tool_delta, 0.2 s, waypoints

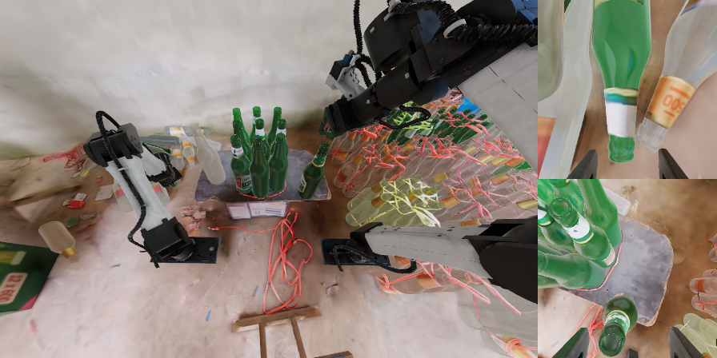R 167 249 332, -25 84 48, 91 3 42, 61. L -551 706 477, -45 80 39, 67 2 74, 47. Camera 784, 0 83 56, 100 0 0

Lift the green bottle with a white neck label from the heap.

R500500500500500500501 L505495530498504501499
